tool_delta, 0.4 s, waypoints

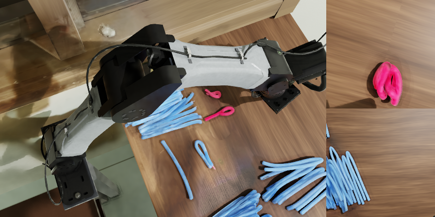R 222 446 -207, 46 88 16, 35 -1 -94, 92. L 268 705 303, 34 91 24, 62 -2 -79, 55. Camera 758, 0 94 34, 100 0 0

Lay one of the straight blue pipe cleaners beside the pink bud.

R500500500 L360449426487503534501
